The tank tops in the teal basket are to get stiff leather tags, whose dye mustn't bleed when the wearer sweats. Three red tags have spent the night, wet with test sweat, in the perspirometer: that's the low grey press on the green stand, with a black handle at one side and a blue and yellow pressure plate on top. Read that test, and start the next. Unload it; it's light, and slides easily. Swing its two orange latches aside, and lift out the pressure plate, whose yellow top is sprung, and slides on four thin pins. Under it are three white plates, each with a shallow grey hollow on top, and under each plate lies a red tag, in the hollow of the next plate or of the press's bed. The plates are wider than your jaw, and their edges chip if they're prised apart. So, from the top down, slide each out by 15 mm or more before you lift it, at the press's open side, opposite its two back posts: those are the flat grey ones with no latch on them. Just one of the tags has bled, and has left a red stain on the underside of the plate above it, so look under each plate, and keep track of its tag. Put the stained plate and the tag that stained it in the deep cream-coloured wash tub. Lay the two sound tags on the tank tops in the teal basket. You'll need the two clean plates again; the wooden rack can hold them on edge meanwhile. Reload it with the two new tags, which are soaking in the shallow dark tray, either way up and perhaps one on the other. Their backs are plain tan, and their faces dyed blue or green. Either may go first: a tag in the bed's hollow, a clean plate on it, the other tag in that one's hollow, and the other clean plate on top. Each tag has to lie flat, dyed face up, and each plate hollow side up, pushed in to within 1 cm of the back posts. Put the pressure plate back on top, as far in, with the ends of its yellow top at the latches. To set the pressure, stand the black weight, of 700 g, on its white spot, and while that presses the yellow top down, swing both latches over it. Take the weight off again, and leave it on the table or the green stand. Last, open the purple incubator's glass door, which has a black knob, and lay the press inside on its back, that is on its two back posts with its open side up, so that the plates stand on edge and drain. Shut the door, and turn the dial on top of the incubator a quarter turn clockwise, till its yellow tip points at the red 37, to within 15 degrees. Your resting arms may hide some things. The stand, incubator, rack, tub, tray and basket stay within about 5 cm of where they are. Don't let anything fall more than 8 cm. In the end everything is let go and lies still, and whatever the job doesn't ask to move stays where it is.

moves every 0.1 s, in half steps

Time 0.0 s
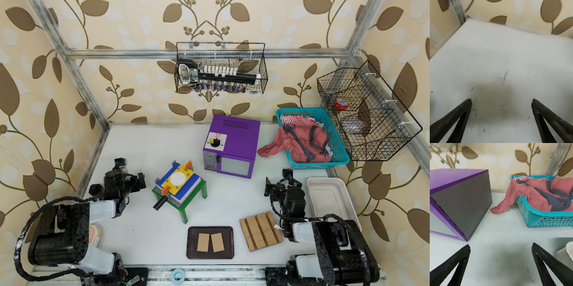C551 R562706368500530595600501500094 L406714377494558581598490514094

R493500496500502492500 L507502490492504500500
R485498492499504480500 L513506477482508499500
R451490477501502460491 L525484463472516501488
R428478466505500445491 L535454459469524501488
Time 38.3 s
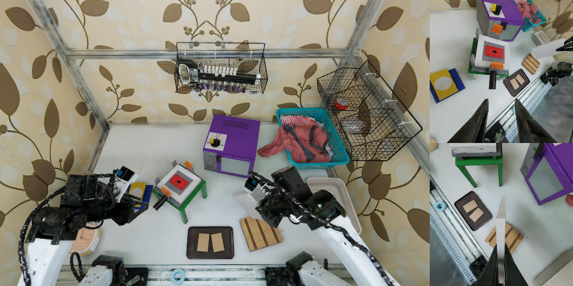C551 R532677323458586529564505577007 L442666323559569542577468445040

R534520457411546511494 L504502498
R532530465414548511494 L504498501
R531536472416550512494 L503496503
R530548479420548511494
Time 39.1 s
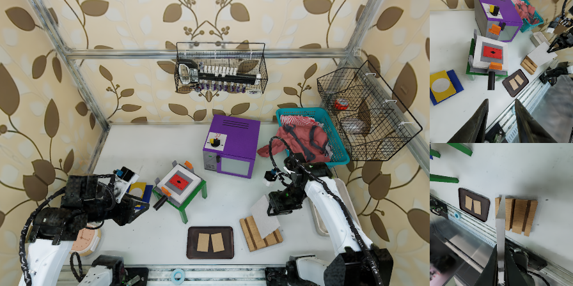C551 R543689323460591493587541526007 L443666323561567542576467444040

R493512480486502506494
R492508482488500508494
R493506480488500508494
R492508479486500506494
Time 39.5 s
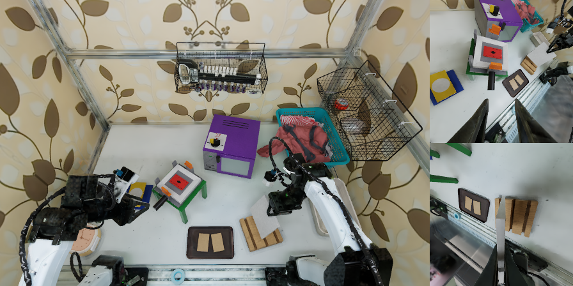C551 R543690323459591492587541526007 L443666323561567542576467444040

R493506478486500506494
R493506480486500506494
R496504483489500503494
R498502487492500503494
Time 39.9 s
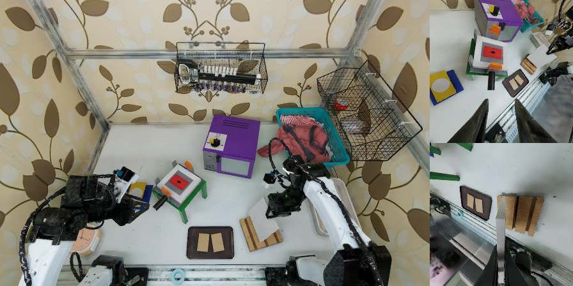C551 R542691322457590488586544524007 L443666323561567542576467444040

R500500492
hold
hold
hold
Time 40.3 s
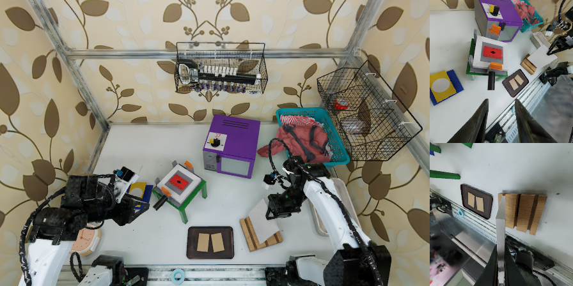C551 R542691321456589487586546523007 L443666323561567542576467444040

hold
hold
R496508504501500499494
R489516506503502497494
R483524504506504497494
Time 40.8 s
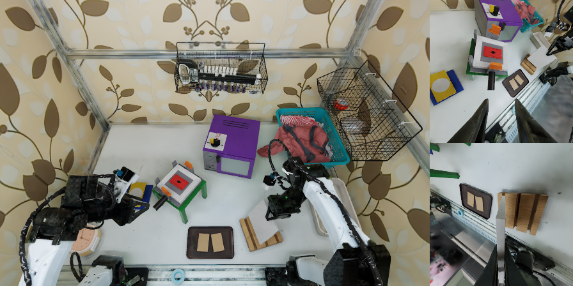C551 R541693320457589486586546522007 L443666323561567542576467444040

R478526504506504497494
R480520501507504495494
R483514501508502497494
R490506505508502497494
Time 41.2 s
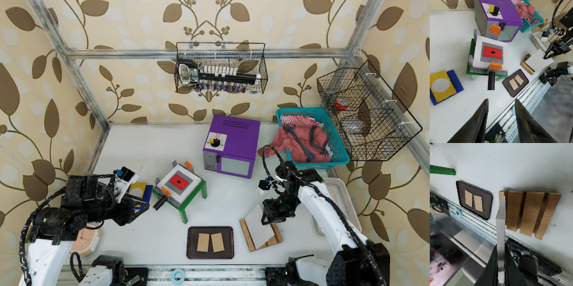C551 R538696318457589484586545522007 L443666323561567542576467444040

R496502510508502497494
R498498511508502497494
R499498510507502498494
R499498510507502498494
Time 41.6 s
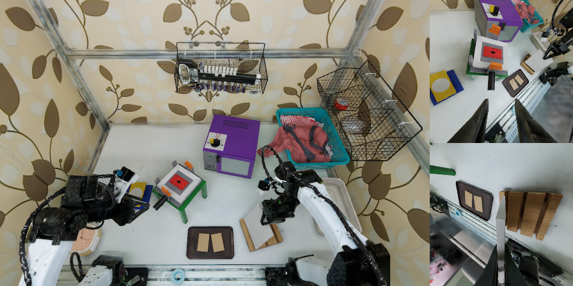C551 R538697318457589485586545522007 L443666323561567542576467444040

R500498508507502498494
R500498508507502498494
R500498506
hold
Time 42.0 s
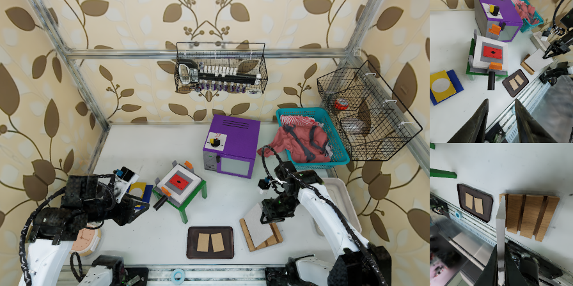C551 R538696319457590488587544523007 L443666323561567542576467444040

hold
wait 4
R503502500
R504506501
R504508501
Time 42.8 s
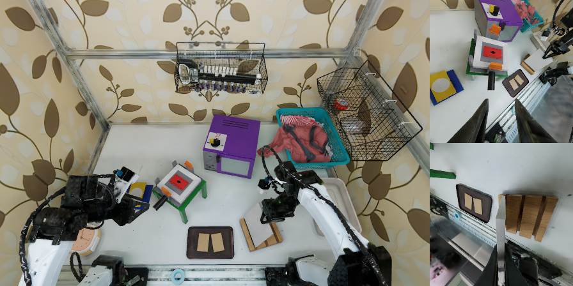C551 R538697319458590488587544523007 L443666323561567542576467444040

R506510503
R506508503
R506510503
R507510504
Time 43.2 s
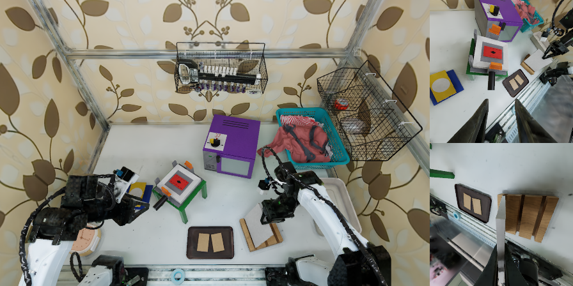C551 R538698319458590488587544522007 L443666323561567542576467444040

R507510504
R507510504
R507512504
R507512504
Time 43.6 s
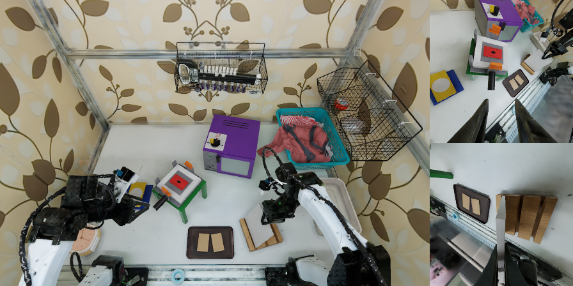C551 R539699319458590488587544523007 L442666323560567542576467444040

R507512501
R507512501
R506512500
R506512500
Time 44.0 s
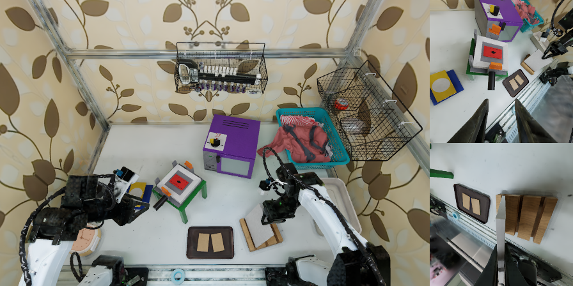C551 R539699319457590488587544523007 L442666323560567542576467444040

R506512500
R506512500
R506512500
R506510500
R506510500
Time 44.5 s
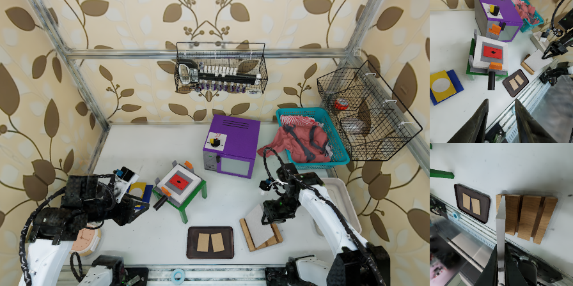C551 R539699319457589488586545523007 L442666323560567542576467444040

R506510500
R504510501
R504510501
R504510501
R504510501
R504510501
R504510501
R504510501
R506502497
R505492494496500496494
R501486496496500496494
R499478499497502494494
R494480500498502493494
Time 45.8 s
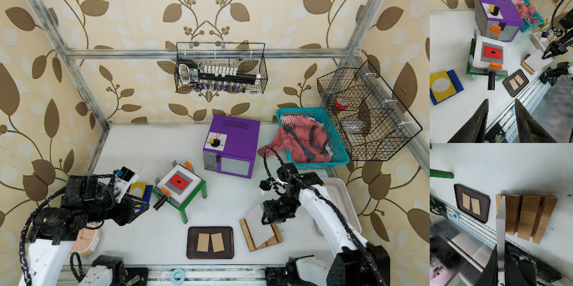C551 R539699319458590488587544523007 L442666323560567542576467444040

R489484500501502493494
R489484500
R492484500500500500494
R494486500
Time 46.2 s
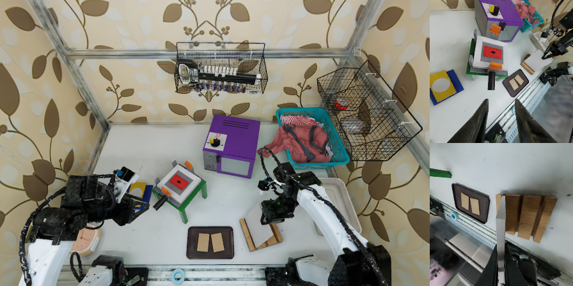C551 R538698319460591488588542523007 L442666323560567542576467444040

R496486499
R496486499
R496486499
R496486499
R496486502
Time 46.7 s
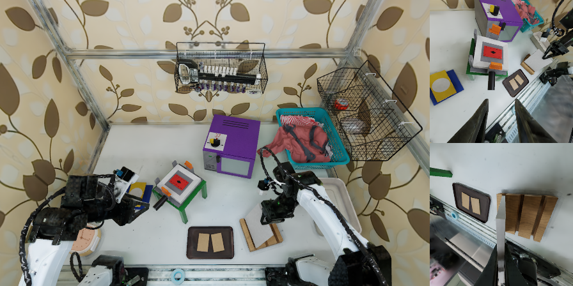C551 R538698319460591488588542524007 L442666323560568542576467444040

R496490502
R497494500
hold
hold
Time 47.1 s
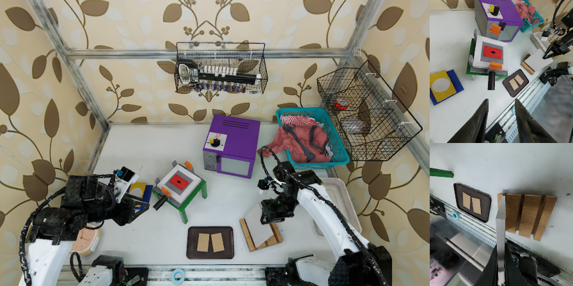C551 R538697319460591488588542523007 L442666323560568542576467444040

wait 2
R497502503
R497504503
R499508504
R500510503
R502512504
R502514504
R503516503
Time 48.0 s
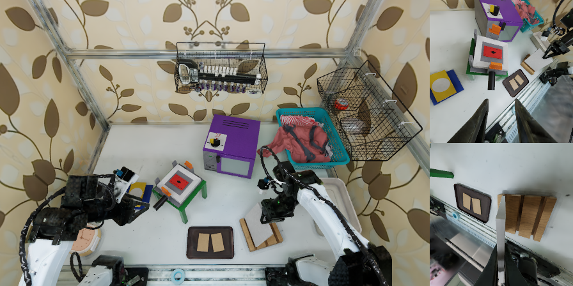C551 R538697319460591488588542524007 L442666323560568542576467444040

R504520501
R506520500
R506522497
R504518498
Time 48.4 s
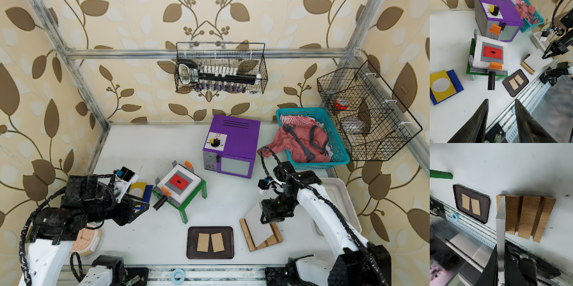C551 R538698320460591489588542523007 L442666323560568542576467444040

R503516497
R504514498
R503514497
R503512497
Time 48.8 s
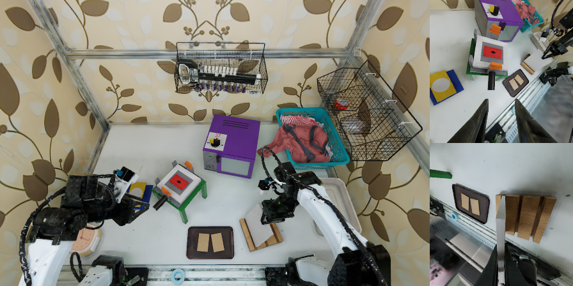C551 R538699320459591488588542523007 L442666323560568542576467444040

R501510499
R501508496
R501508496
R503508497
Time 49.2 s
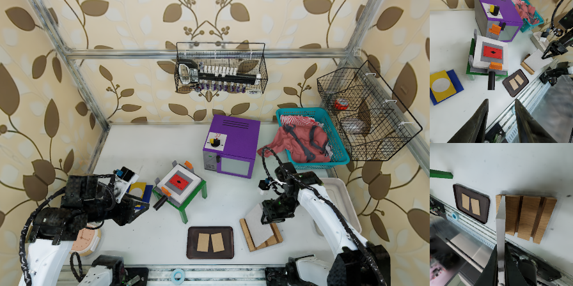C551 R539699320458590488587543523007 L442666323560568542576467444040

R503508497
R503508497
R503508497
R503508497
R503508497
R503508497
R503500494
R502494491496500496494
R501484493
R500476494
R496480496500500497494
R491484498
R493486502
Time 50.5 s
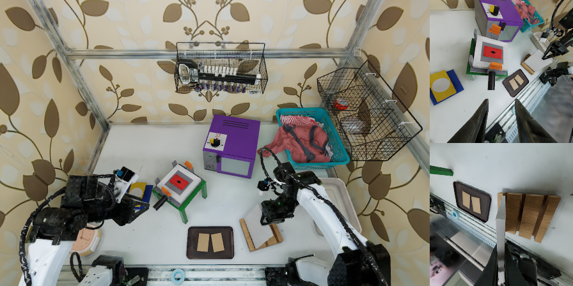C551 R538698318459590486587543524007 L442666323560568542576467444040

R496486504
R500486506
R500486506
R500486506
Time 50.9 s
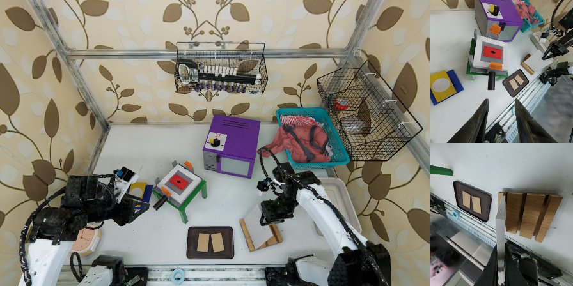C551 R537698318459590486587543524007 L442666323560568542576467444040

R500486506
R500488506
R501492501
hold
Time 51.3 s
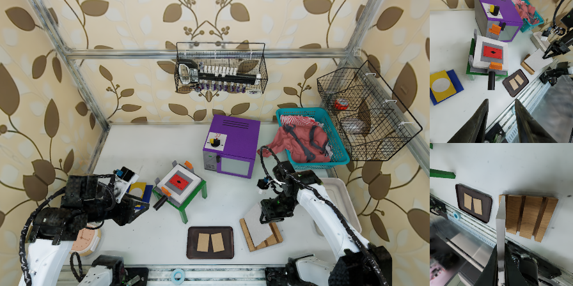C551 R537697319459590489587543524007 L442666323560568542576467444040

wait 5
R500502503
R500504503
R503508503
R503510503
R504512504
R504514504
R506516503
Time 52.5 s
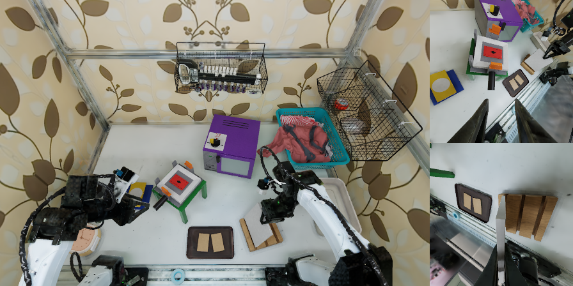C551 R537696319459591488588542524007 L442666323560568542576467444040

R506518503
R507520501
R507522501
R508524500
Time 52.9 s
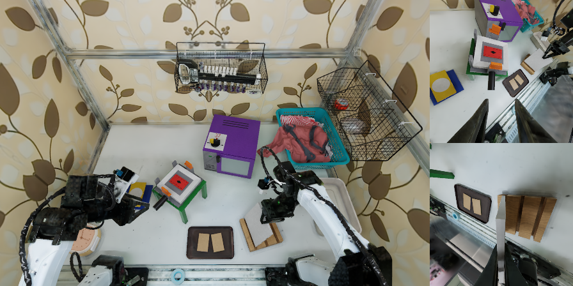C551 R538697319459591489588542524007 L442666323560568542576467444040

R508524500
R507522498
R504518498
R504516498
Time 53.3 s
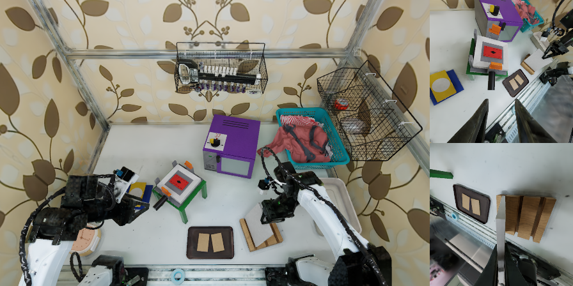C551 R538698320459591489588542524007 L442666323560568542576467444040

R504516498
R504516498
R504514498
R503510500
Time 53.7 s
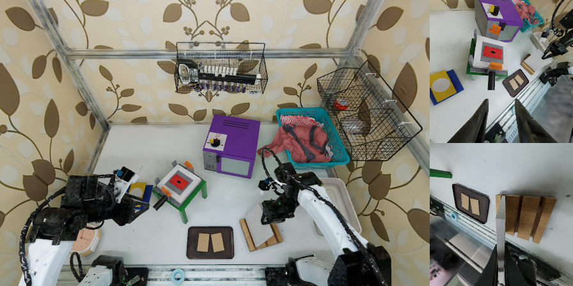C551 R539699319459591489587543524007 L442666323560568542576467444040

R503510497
R503510497
R503508497
R503508497
R501508499
R500508497
R500508497
R503508497
R503508497
R503502494
R502494491494500497494
R501486493494500497494
R500476497
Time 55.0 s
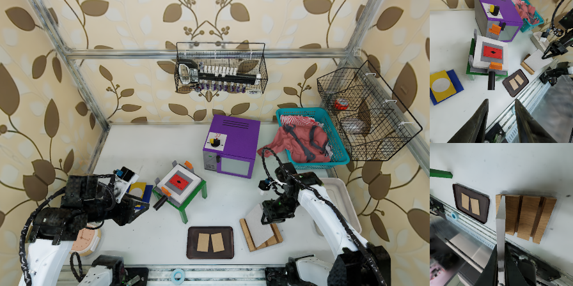C551 R539699319459590488587543524007 L442666323560568542576467444040

R494480497
R490482496501500499494
R490484496
R491484498
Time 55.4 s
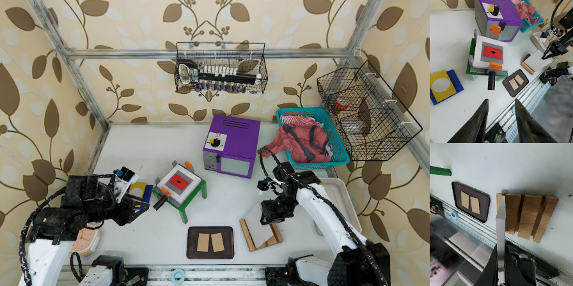C551 R538698319460591487587542525007 L442666323560568542576467444040

R494484500
R494484500
R494484500
R494484500
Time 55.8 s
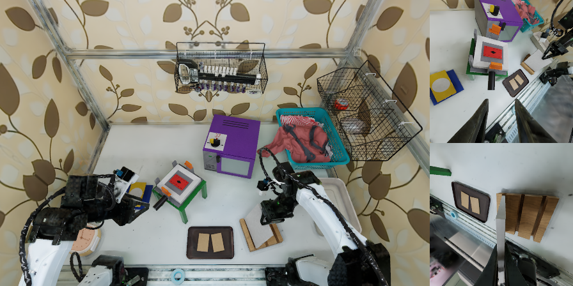C551 R538698319460591487587542524007 L442666323560568542576467444040

R496484502
R497486503
R497490503
R497494500
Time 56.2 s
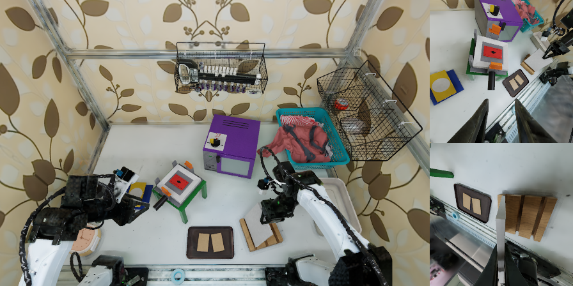C551 R538697319460591489588542524007 L442666323560568542576467444040

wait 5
R500502503
R502504504
R503506503
R503508503
R504512504
R504514504
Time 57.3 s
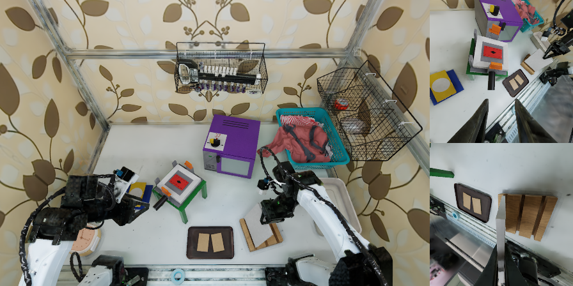C551 R538697319460591489588542524007 L442666323560568542576467444040

R506516503
R506520503
R507522501
R507524498
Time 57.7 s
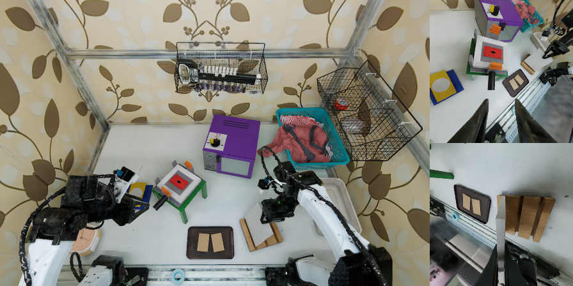C551 R538697320460591490588542524007 L442666323560568542576467444040

R506522497
R504518498
R504516498
R504516498
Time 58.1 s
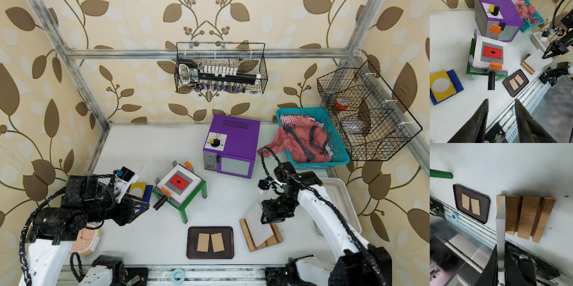C551 R538698320460591489588542524007 L442666323560568542576467444040

R504516498
R503514497
R501508499
R500508497
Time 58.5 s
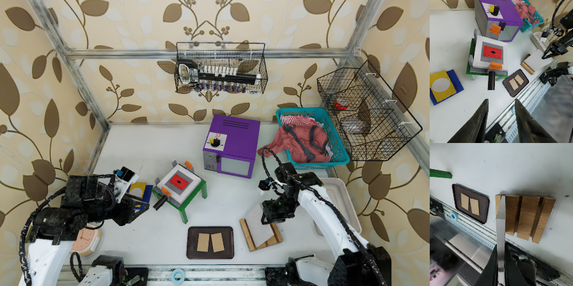C551 R539699319459591489587542524007 L442666323560568542576467444040

R500508497
R500508497
R500508497
R500508497
R501508499
R501508499
R501508499
R500508497
R501498496496500499494
R500488494
R493490496499502499494
R484492499503504500494
R487492496503502500494
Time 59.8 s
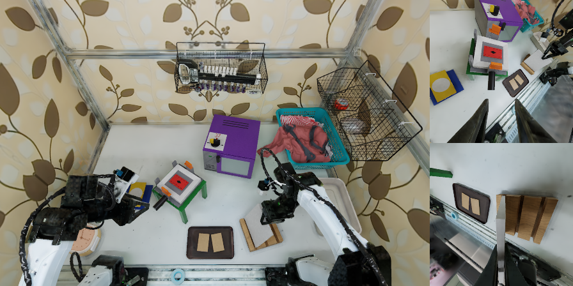C551 R538699319459590489587543525007 L442666323560568542576467444040

R493492496
R499490499
R497490500
R497490500
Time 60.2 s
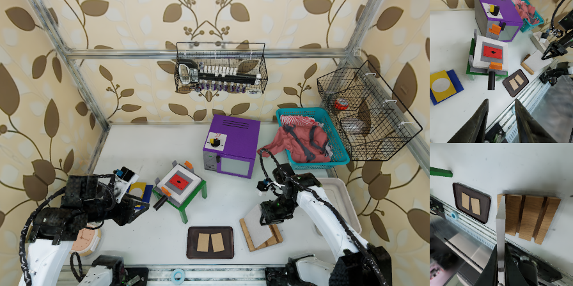C551 R537699319459590489587543525007 L442666323560568542576467444040

R497490500
R497490500
R499490501
R499492501
